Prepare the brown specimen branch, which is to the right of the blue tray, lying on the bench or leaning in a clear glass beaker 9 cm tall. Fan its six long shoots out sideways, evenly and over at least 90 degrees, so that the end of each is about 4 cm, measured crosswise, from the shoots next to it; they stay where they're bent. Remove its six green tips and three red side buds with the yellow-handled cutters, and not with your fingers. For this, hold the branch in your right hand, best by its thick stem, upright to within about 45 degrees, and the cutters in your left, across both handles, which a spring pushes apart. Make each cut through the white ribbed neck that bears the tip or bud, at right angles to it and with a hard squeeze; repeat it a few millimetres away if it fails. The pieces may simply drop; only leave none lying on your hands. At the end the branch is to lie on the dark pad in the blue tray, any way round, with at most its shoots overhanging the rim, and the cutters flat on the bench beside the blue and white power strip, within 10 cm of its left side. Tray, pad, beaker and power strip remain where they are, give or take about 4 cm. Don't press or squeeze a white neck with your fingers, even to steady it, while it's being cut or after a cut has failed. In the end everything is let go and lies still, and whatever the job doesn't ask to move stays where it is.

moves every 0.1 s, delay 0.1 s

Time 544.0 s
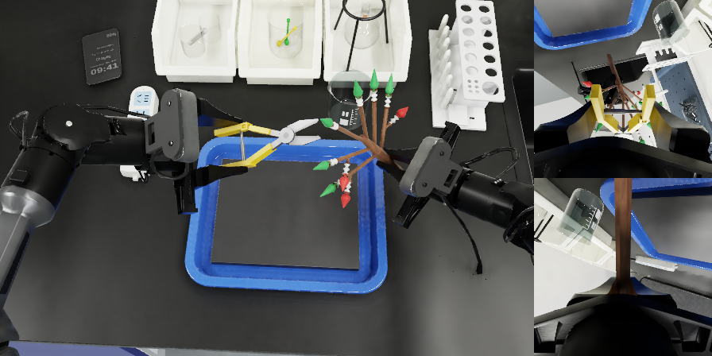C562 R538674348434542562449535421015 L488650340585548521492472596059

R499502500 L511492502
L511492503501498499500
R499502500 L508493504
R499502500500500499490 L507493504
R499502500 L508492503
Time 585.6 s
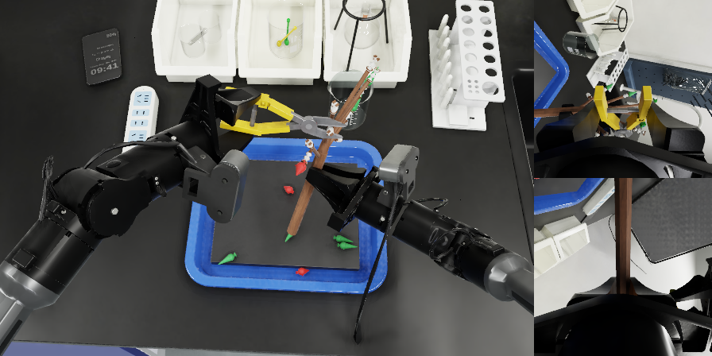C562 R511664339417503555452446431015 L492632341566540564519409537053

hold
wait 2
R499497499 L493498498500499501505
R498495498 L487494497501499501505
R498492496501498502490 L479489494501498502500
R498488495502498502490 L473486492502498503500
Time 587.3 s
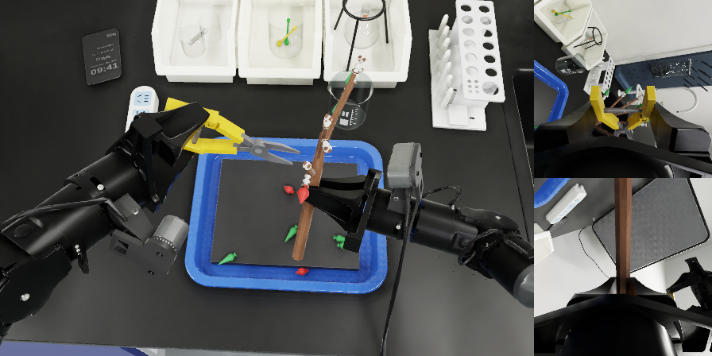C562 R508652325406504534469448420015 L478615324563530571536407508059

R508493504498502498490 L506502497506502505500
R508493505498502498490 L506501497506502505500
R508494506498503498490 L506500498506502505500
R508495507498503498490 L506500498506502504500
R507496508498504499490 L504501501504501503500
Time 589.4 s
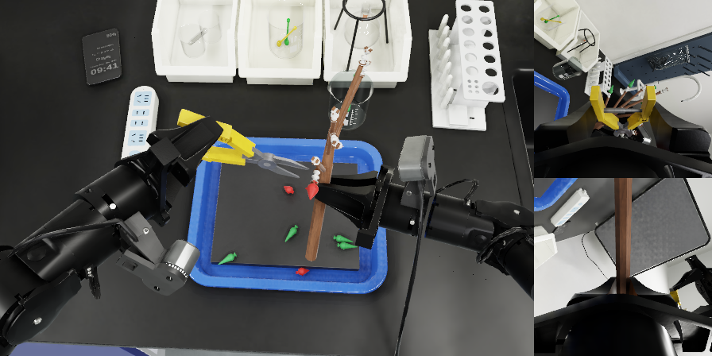C562 R511650325406508534467448421015 L481615321564528572544410496059

R502504505 L512507504
R502504505498502500490 L513506504
R501505504 L510504502499502499500
R501504503 L508502502
R501504503 L507502501
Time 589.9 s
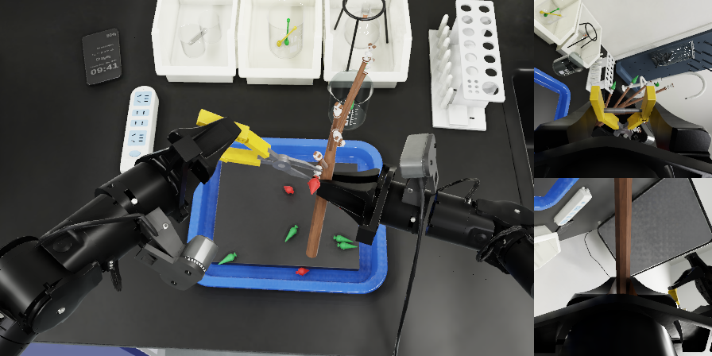C562 R512650326407508536466447423015 L486618323565530570544410497059

R501504503498501500490 L508502501499502499500
R501504503 L507502501
R501503502 L507502501
R501503501 L504499500
R500502501 L502498498
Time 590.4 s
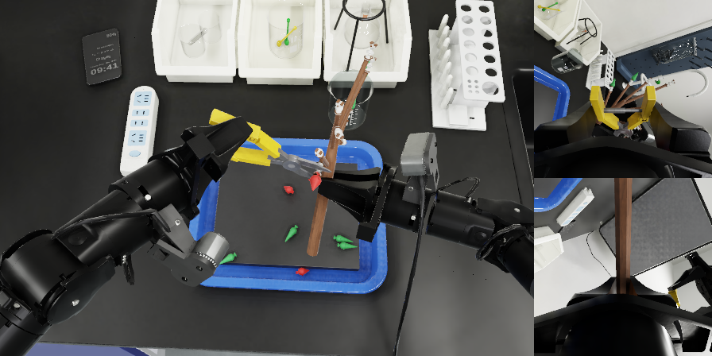C562 R513651327407509537465446424015 L488620324566531568544410497059

R500502500 L501498498500500499461
R500502500 L500498498500500499461
L500499498500500500474
L500499498500501500484
L500499498500501500484
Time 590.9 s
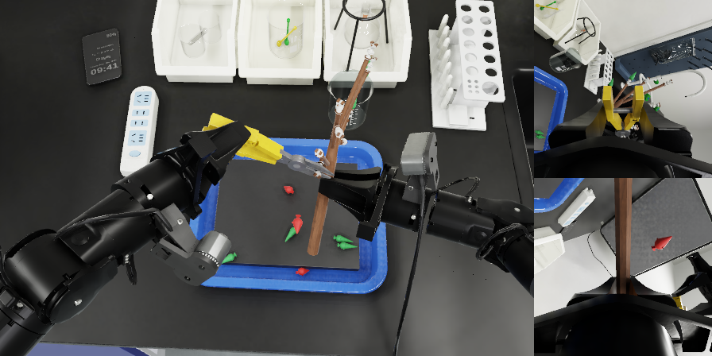C562 R513651328408509537464446424015 L489620324567530568543410497037

L500499498500500500484
hold
hold
hold
hold
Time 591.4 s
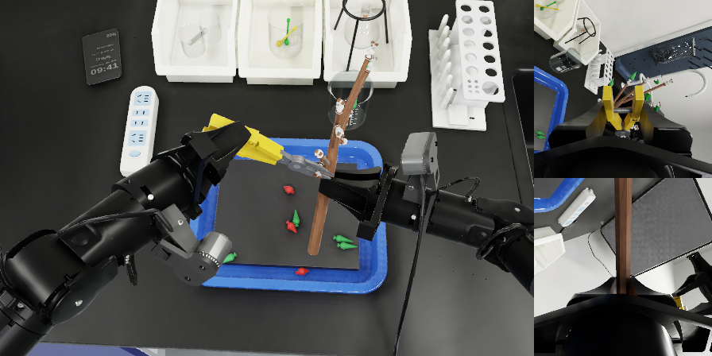C562 R513651328408509537464446424015 L489620324566530568544410497037

hold
hold
L500499499501501500516
L500499499501501500516
L499499500501500500510
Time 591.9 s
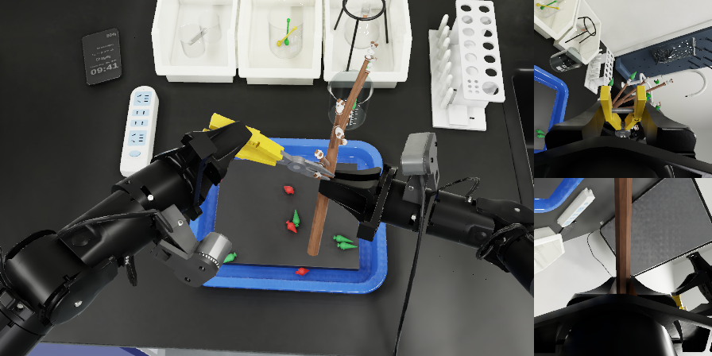C562 R513651328407509537465445424015 L489620324567530568543410497047

hold
hold
hold
hold
R499499498 L493496498501499500505
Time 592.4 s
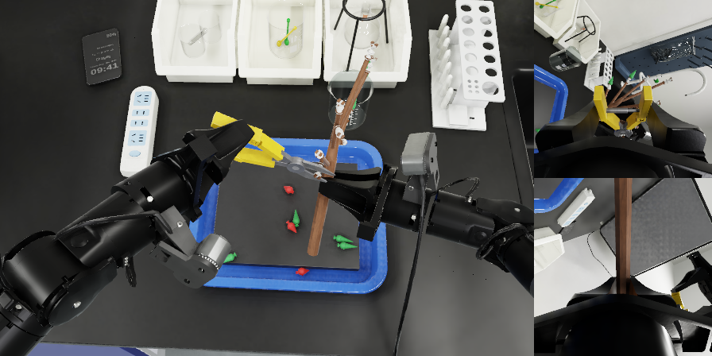C562 R513651328407509537465445424015 L489620324567530568543410497053

R498498496501499500490 L487491495502498500505
R496496493502498500490 L479486491503497500500
R496494491504497500490 L474485488503497501500
R489487482504494500490 L472481487504497506500
R481480472505491501490 L474478486504497510500
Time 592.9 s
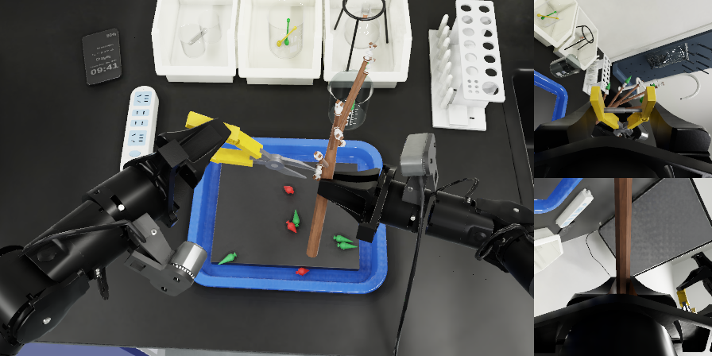C562 R512651327407509535466445424015 L482615321565527571543410495059

R483481475505491501490 L482483490503498509500
R482479474504491501490 L489486496503498511500
R480477471503491501490 L494490502503498514500
R482479475502493500490 L497492504502498513500
R483479474502493500490 L497494507501497514500
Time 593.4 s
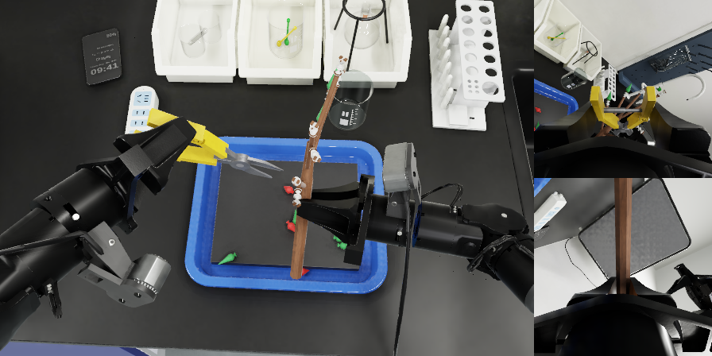C562 R504645316403506523477447418015 L475606317560530575554416490059

R484481476502494500490 L497495508501497514500
R485482478502495500490 L497495508501497514500
R490486486502497500490 L498499507501498511500
R493487490501498500490 L500502508500498510500
R494488492 L502503509500498509500
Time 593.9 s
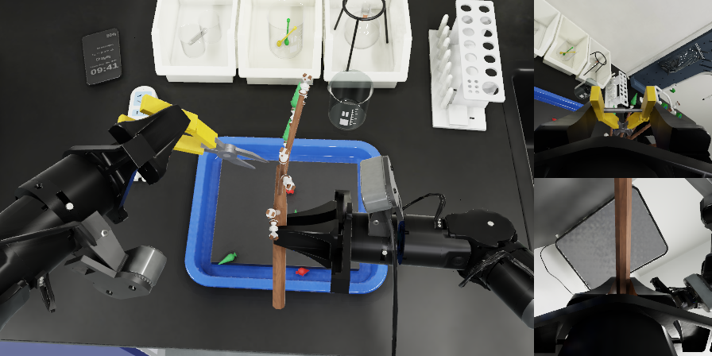C562 R497639306401505512488447416015 L473602318554534577564424489059

R494488492501499500490 L502503510500497509500
R494489493 L501503510500497508500
R495490495502500500490 L501503509500497507500
R496490496 L501503508500497506500
R497490498502501500490 L501503508500497506500
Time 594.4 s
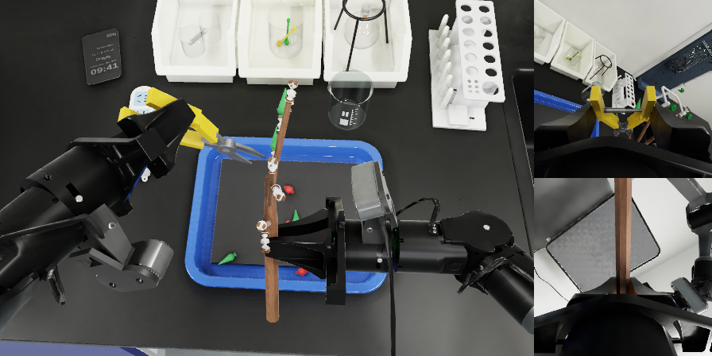C562 R495636301400504507492446416015 L474602319550537578570429489059

R497491498 L500503508500497506500
R497491499501502500490 L500503508499498506500
R498493501 L499503507499498505500
R499494504502503500490 L499504506500498505500
R499495505502504500490 L499505506499498504500
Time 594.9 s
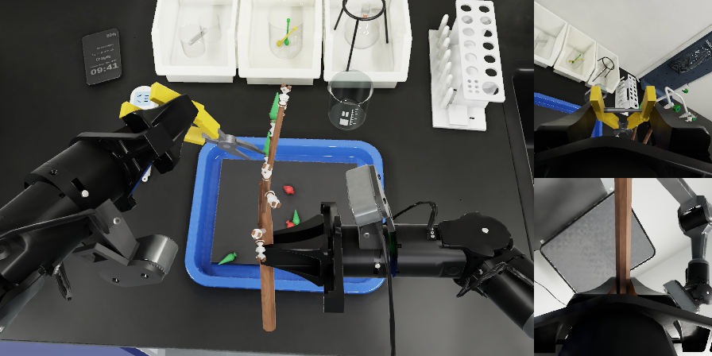C562 R493634299400504504494445416015 L475601320548538579572431489059

R499496506502504500490 L499505506499498504500
R500496506502504500490 L499505506499498504500
R500496506502504500490 L499503505500498503500
R500496505502503500490 L499501503
R500496503
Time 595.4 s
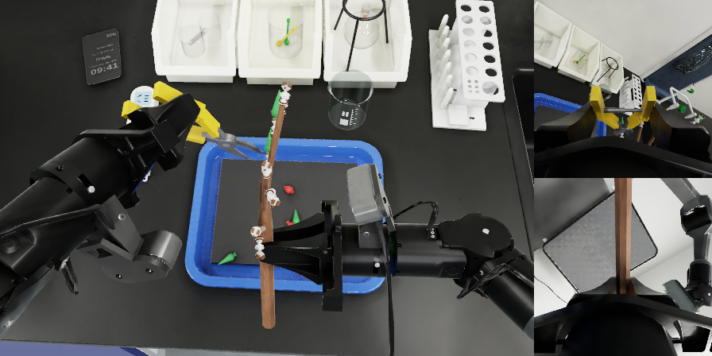C562 R493634300400504506492446416015 L474603321546540579574433491059

R500498502
hold
hold
hold
L505504504
